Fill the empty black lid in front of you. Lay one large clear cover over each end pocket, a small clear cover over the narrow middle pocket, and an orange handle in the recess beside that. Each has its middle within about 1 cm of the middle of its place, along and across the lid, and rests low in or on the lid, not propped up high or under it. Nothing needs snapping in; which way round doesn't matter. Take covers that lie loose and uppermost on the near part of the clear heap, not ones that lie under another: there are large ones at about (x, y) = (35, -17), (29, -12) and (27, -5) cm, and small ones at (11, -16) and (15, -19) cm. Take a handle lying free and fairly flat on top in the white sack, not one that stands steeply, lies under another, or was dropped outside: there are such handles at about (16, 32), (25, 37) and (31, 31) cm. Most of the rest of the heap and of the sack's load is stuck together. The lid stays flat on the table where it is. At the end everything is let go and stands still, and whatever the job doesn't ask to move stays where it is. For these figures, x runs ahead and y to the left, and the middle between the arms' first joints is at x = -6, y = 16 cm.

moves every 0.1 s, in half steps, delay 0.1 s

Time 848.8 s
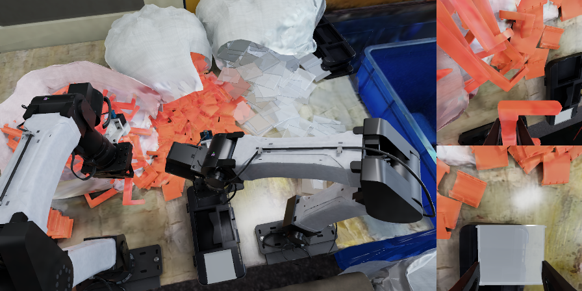C561 R493670315497596528598496522066 L441655314521598501598479499018

R483526491507508497490 L511508472493474495490
R490526500507508497504 L510506479494482497490
R491524504506506499500 L507506483496490497490
R495528503507504497490 L505506485496494499490
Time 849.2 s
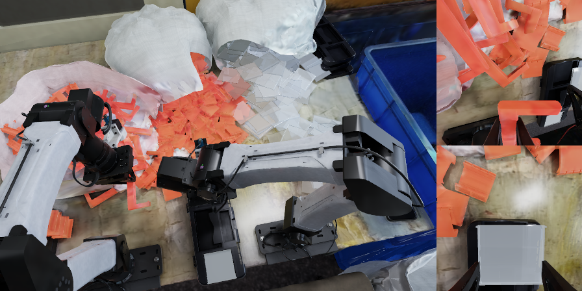C561 R489673311497596528598497519066 L442656312523597501597477511018

R497530504507504495490 L505504485
R502532502505502495504 L504504487
R506532503505502493500 L502504488
R508532503505502493490 L501502492
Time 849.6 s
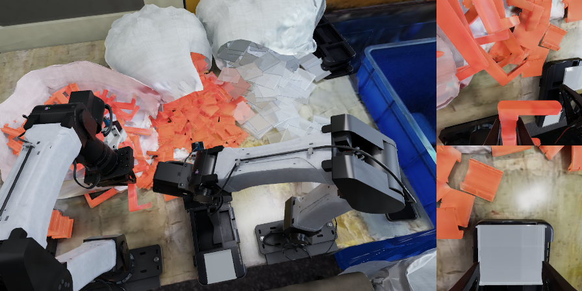C561 R487675311496596529598498519066 L443656311523597501597477513018

R508528503505502493490 L501502494
R511524506505502493504
R513520508505502493500
R515518509505502493490
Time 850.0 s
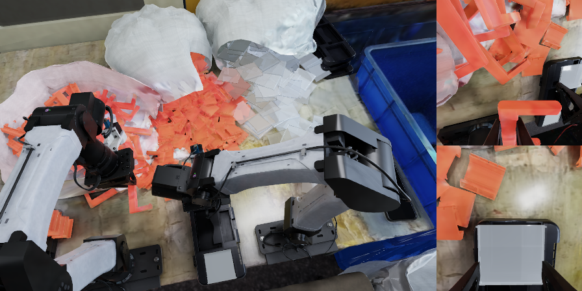C561 R486677310496596529598499518066 L443657310523597500596477513018

R515518507506502491490
R517518507506502491504
R513514506505500493500
R509508506503500496490
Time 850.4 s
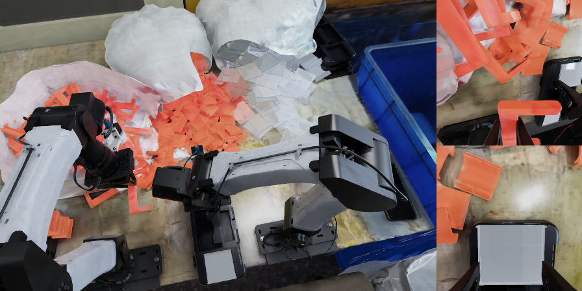C561 R488679311499595530598496518066 L443657310523597500596477513018

R501502504
R500500502500500500504
hold
R502500500500500498490
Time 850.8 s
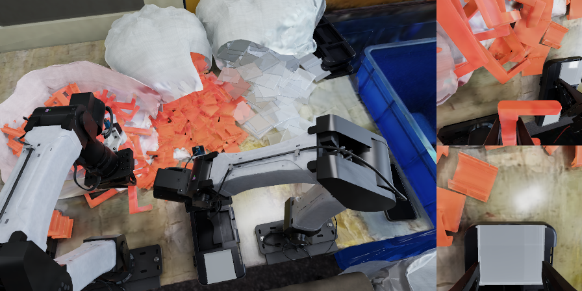C561 R488679311499595531598495518066 L443657310523597500596477513018

R502500500500500498516
R502500500500500500517
R500498500500500500513
hold
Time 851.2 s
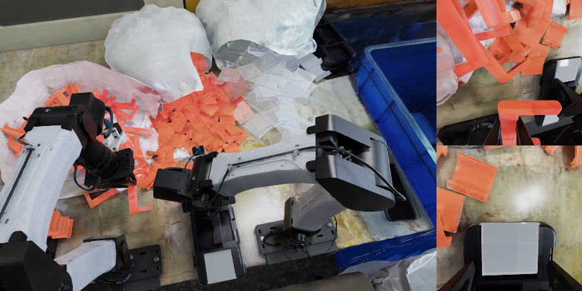C561 R488679311500595531598495518081 L443657310523597500596477513018

hold
hold
R507476505
R514452511
R531438522498494500500
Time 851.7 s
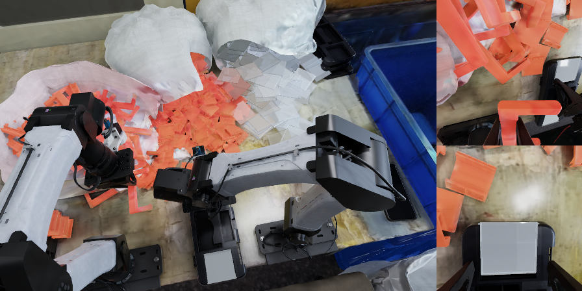C561 R489678311500595531598494518082 L443657310523597500596477513018

R541432532496488501500
R556446537491476494500 L522502492
R565462532483462491500 L546506484
R568476529480452488460 L563508477
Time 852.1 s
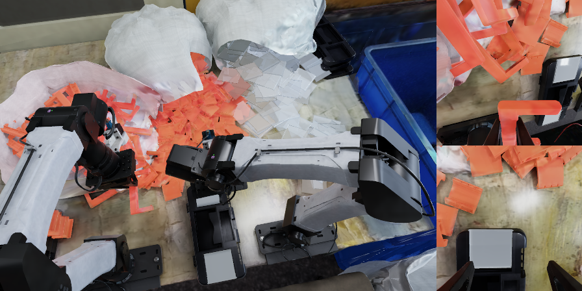C561 R497669319499595530597494522082 L446657308523597498597477510018

R567484524477446490460 L567510480502492500490
R568492518477442490478 L566512485502486500490
R569498514475438491500 L567514490502484500490
R567500512476436496500 L566518494504482501490
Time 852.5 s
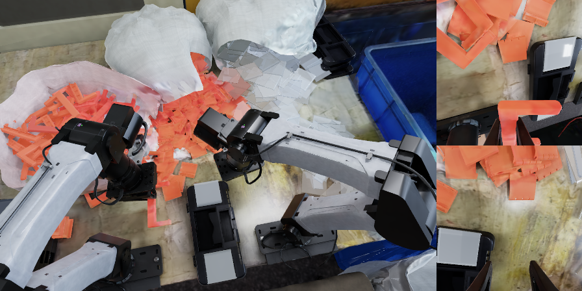C561 R510666326500598522592491539042 L458659301522597496597478507018

R563500511476434498500 L568520496506482499490
R561500511477434502500 L565524498506482499490
R559498511477432504500 L567524500506482499490
R556494514481432507500 L568530504508482499490
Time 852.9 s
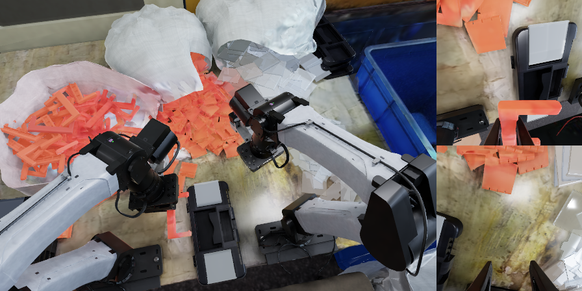C561 R524666330500599511581493558042 L469663296523597495597478507018

R552492517480432509500 L568536506508482501490
R549486521483432513500 L563544509508482501490
R551486521485434514500 L561548513508482499490
R553484520485434516500 L543534520509484497490
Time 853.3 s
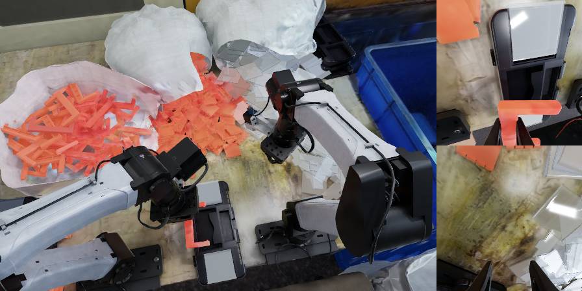C561 R535666334499600502567499574042 L477668293521598495598480508018

R554484518485434518500 L528516523509486497490
R554486516485436518500 L517502528509488496490
R555488512486438520500 L510502522509492497490
R530490503491452519500 L507502519508494499490
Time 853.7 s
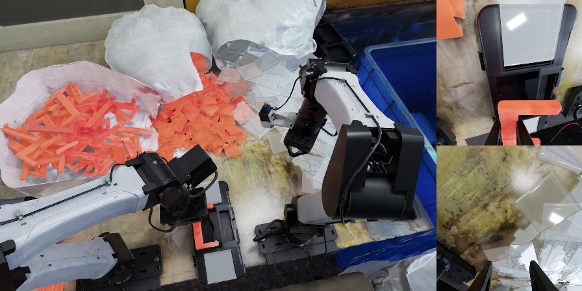C561 R549665338497600491544509589042 L481671293522597496597478513018

R526496503491458517500 L505502517506496501490
R522498500493464517500 L504502513506496501490
R528500503493470515500 L503502509
R520500502494478513500 L501500506
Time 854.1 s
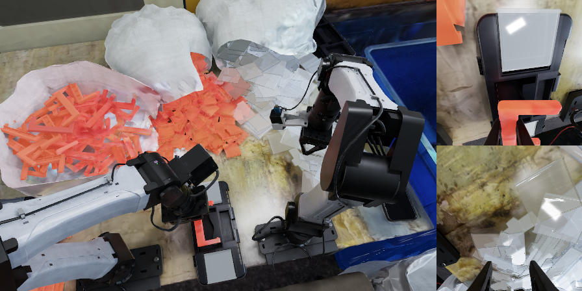C561 R556665339494599487528514595042 L481671295522598500597478514018

R508504499496482511500
R503508496496488509500
R503510496498492510500
R501514496499494508500
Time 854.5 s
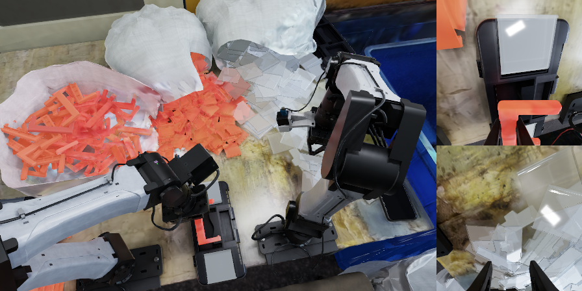C561 R558666340494599485522516596042 L482671296522597501596478515018

R500518498499496508500
R499520496499498508500
R499522496498498510500
R497516495499498508500
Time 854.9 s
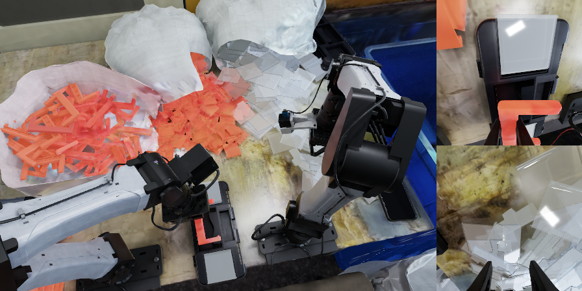C561 R560669340494599485520516597042 L482671296522597501596478515018

R495510495499498508500
R491506494499500508500
R491506494497500508500
R491504494497500508500
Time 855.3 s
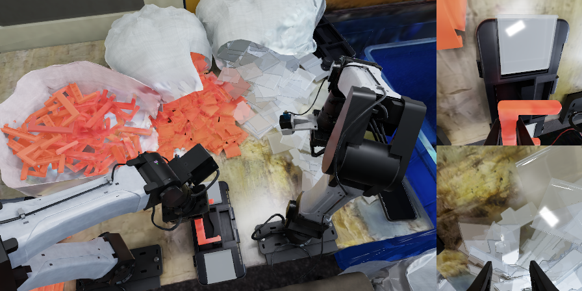C561 R561669340494599485519516597042 L482671296522597501596478515018

R491504494496500509500
R491504494499500508500
R489502494499500508500
R491500496499500506500
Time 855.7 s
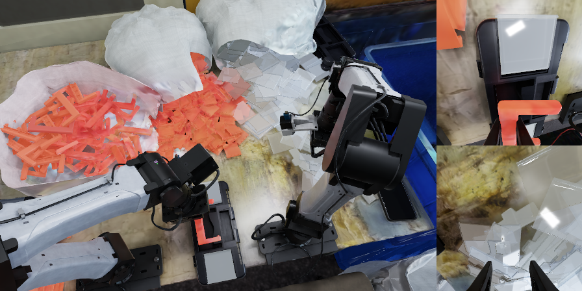C561 R561670340493598484519517597042 L482671296522597501596478515018

R492498499
R496498497
R498498498
hold
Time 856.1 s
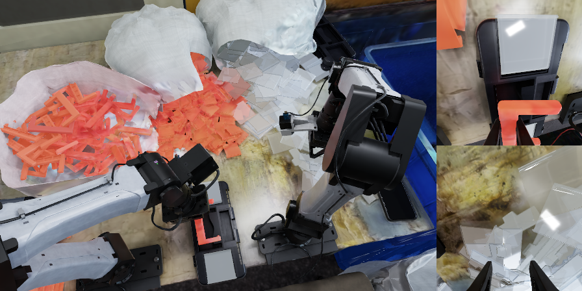C561 R560670339491598484519517597042 L482671296522598501596478515018

hold
hold
hold
hold
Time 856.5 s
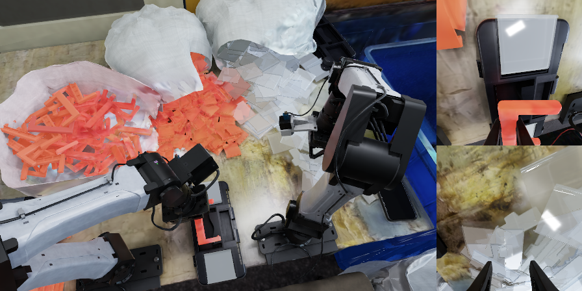C561 R559670339490598484519518597042 L482671296522598501596478515018

R498512502 L505516497
R493526503 L507530495496500499490
R493526503 L509528496
R490532508501502496500 L512524502
R491530515 L515518507503498494490
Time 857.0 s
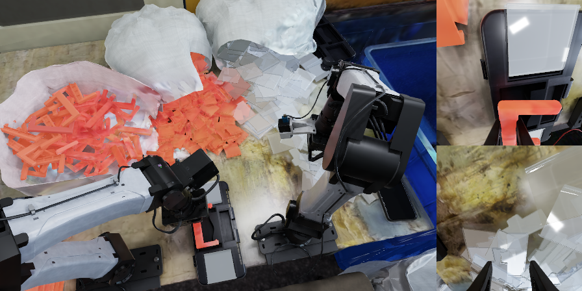C561 R559673338490598482519520596042 L481676294520598498597481514018

R491528515 L513516506
R496526511 L511512504
R498524510 L511506506
R497522508 L509504506
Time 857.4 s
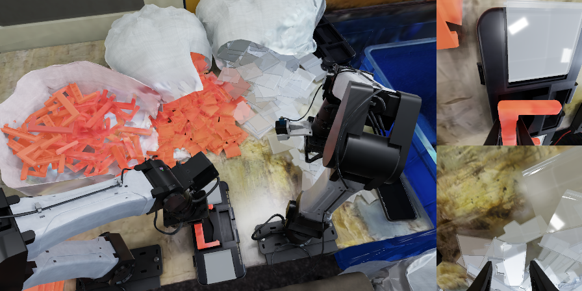C561 R558676338490598482519520596042 L481678294521598499597480514018

R497520506 L508502503
R497518508 L506504501
R499514508 L506502499
R499512508 L507502495
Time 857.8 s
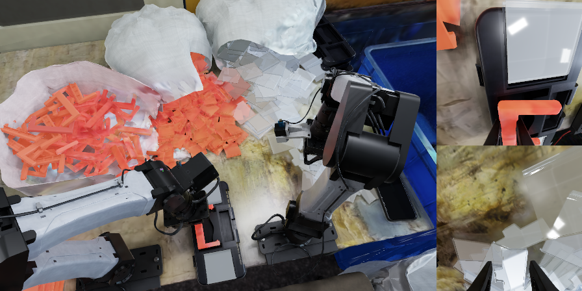C561 R558678338490598482520519596042 L481678294521598499597479514018

R499508508 L507500493
R497508506 L507498493
R497508506 L507496497
R497508506 L506494501
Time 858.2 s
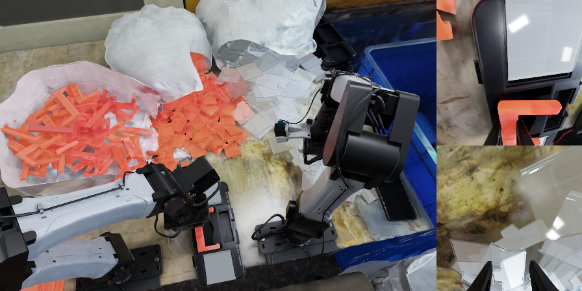C561 R558679339491598483520519596042 L481679292521598498597480514018

R499506504 L506496501
R500504502 L506496501
L506496501
L506496503
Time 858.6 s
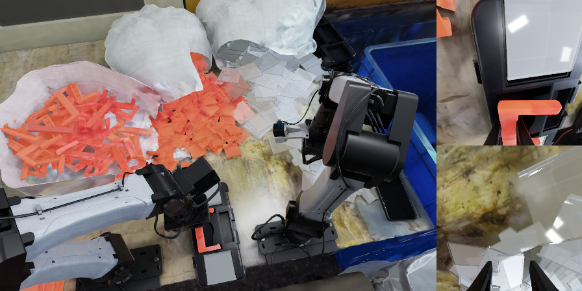C561 R557679339491598484520518596042 L481679292521598499597479515018

L506498503
L504498503
hold
hold
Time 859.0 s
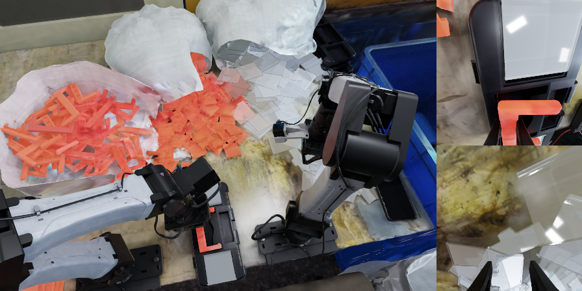C561 R557680339491598484520518596042 L482679293522598499596478515018

hold
R500498500500498500475 L500500500500500500514
R500498500500498500475 L500500500500500500511
R503500507502498498485 L500500500500500500509
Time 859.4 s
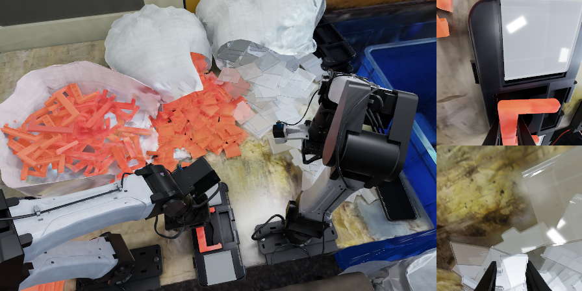C561 R557679338491598482520519596033 L482679293522598499596478515024

R501500506502500500485
R503500507502500500485
R501500506
R501500506
R503500507
R501500506
R503500507
R501500506
R501500506
R503500507
R501500506
R501500506502500498514
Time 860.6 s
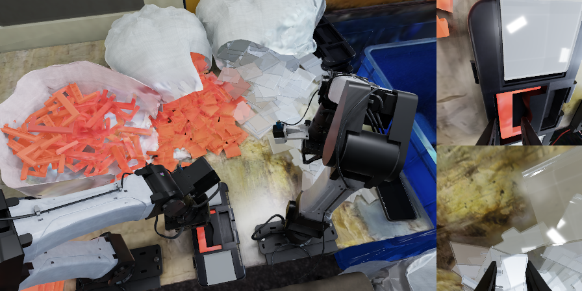C561 R557679338491598482520519596033 L482679293522597499596478515029

R503500507502500500508
R501500506502500500505
R501498504
hold
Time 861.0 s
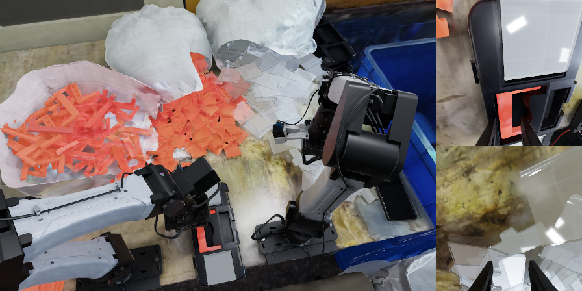C561 R557680339492598483520518596041 L482679293522597499596478515029

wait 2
R495498503
R489496506
R489494506
R489494506
R493494503
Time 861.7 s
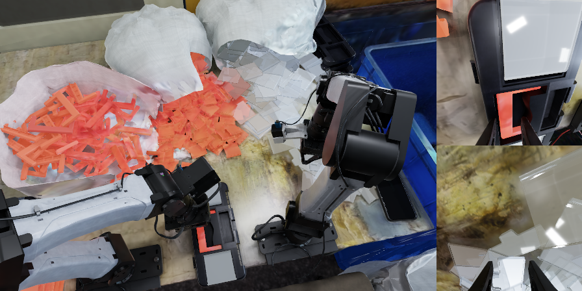C561 R557679339492598483519518596041 L482679293522597499596478515029

R494496501
R496496501
R496496501
R496496501
R496496501
R496496501
hold
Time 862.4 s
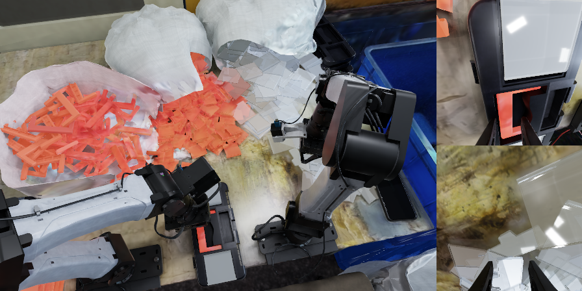C561 R556679340492598483520518596041 L482679293522597499596478515029

hold
hold
hold
R500500498500498498476
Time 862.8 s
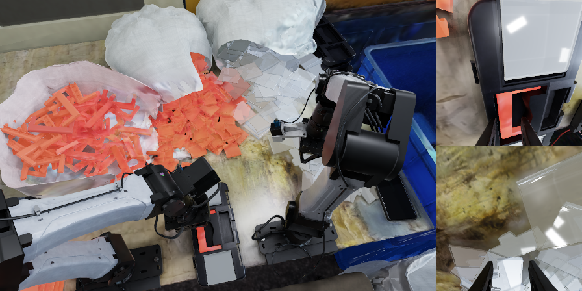C561 R556679340491598483520519596041 L482679293522597499596478515029

R500500498500498498476
R503500507504500499487
R503502505504500499492
R503502505504500499492
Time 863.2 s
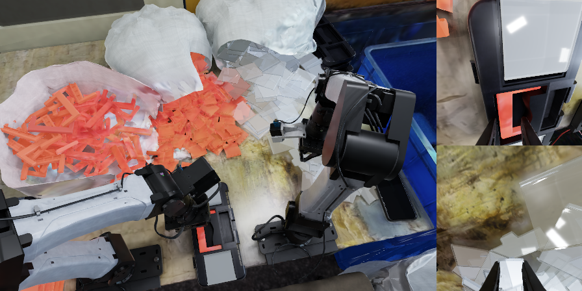C561 R555679339491598482519519596026 L482679293522597499596478515029

R504500503502500498492
hold
hold
R503500496
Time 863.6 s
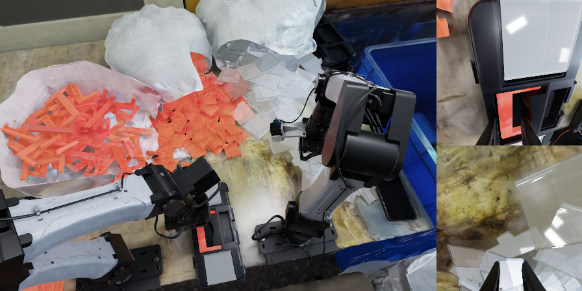C561 R556679340492598484519518596026 L482679293522597499596478515029

R503502496
R501502496
R501502496
R501502496
R501502496
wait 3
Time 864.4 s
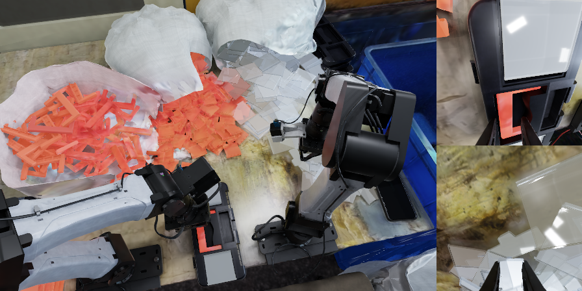C561 R556679340492598483519518596026 L482678293522597499596478515029

hold
R494496501 L493476503
R487494504 L487452504
R479492504 L474434510
R471492505 L461428515500502502500
R464490506 L443438514498502510500
R460488505 L433448510495506515500
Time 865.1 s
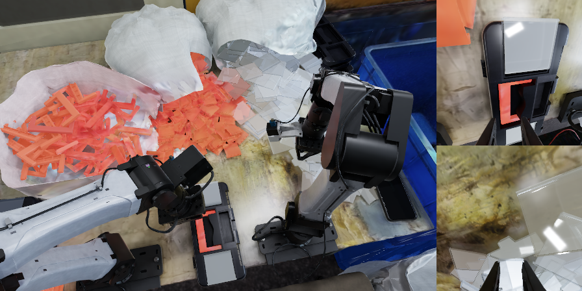C561 R553679340493598484518518597026 L479669295524597502596476517029

R451474501500500502490 L426454507495508517500
R443458498 L423458509497508518500
R433452490503486507490 L421460510497508518500
R428454483504472509490 L420464514499510518500
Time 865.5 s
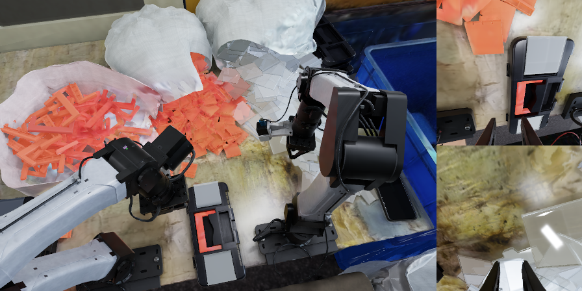C561 R546676340495599484515517597026 L469663298518598501596482520029

R430466473504462511490 L418466518498510520500
R433474466502456511490 L418470518498512520500
R436484460500452510490 L419472520499512518500
R437488454500448510490 L419476520499512518500
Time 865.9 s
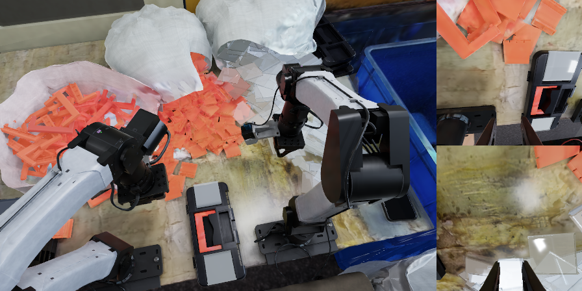C561 R535670337495599489492511599026 L455658303510600501597490522029

R441490453501446508490 L421480522498512520500
R444490451503446509490 L423482523498512520500
R446492450503446509490 L447486515498514514500
R449494446501446508490 L468490506498512510500
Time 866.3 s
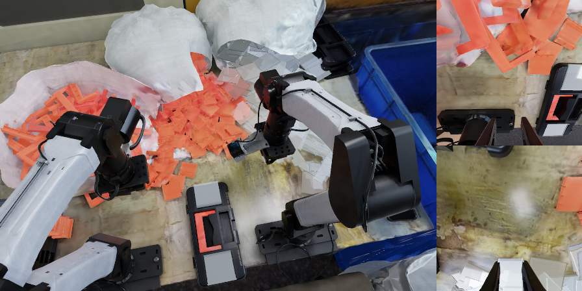C561 R527669332496599491467508594026 L445656306503600501597497523029

R451496444501446506490 L486492501497512506500
R453496443499446506490 L492492501497508504500
R458498440499446506490 L493492503499506504500
R462498440501448504490 L495492503
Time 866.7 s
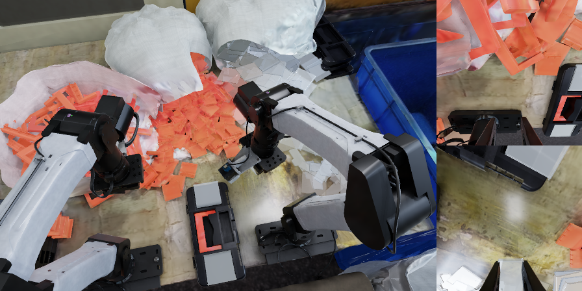C561 R518668323496600493438503578026 L443655307501600500598499519029

R465502437501448504490 L495494503
R469502435502448502490 L496496501
R473504436502448500490
R475504438502448500490
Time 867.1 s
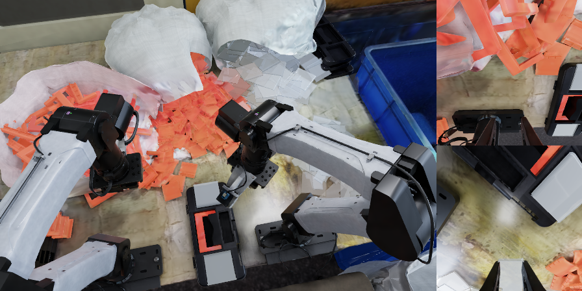C561 R513668313496600495418500557026 L443655307499600500599501517029

R478506439502448498490
R480508442502450498490
R480510442504450499490
R480512444504450499490
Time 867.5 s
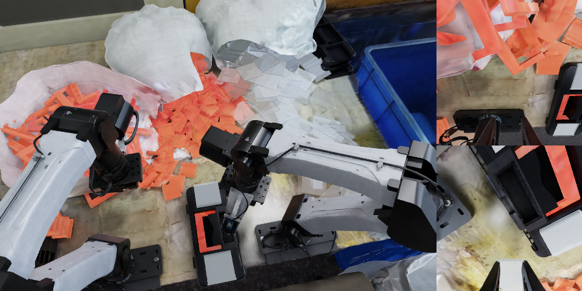C561 R509669302498600495405500530026 L443655307499600500599501517029

R477514445506450501490
R475516447506450501490
R475522449506454501490
R476524455504460501490
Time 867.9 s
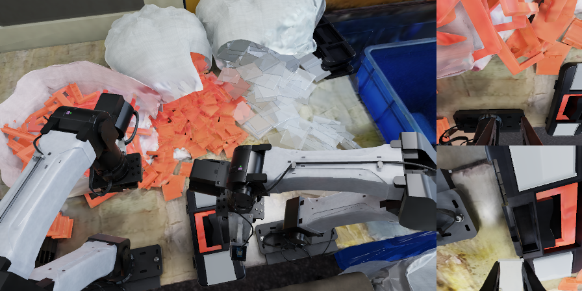C561 R507671294499600497400500505025 L443655307499600500599501517029

R478524464504468501490
R480524474502480500490
R483524481502488502490
R484524485502494500490
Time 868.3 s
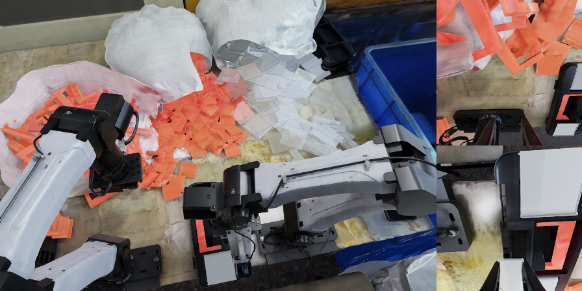C561 R505675287500600499401500487025 L443655307499600500599501517029

R486522487
R486520487500498502490
R488520490500498502490
R490518488
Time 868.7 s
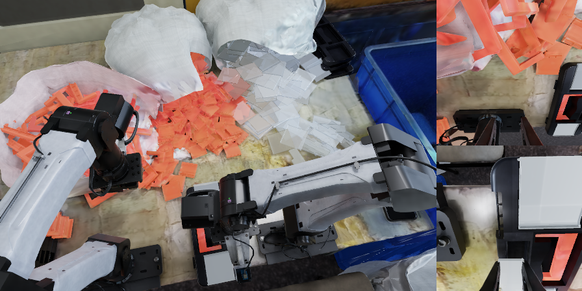C561 R504678286500600499401500484025 L443655307499600500599501517029

R490516488500498500490
R491512492
R493508495
R494506497
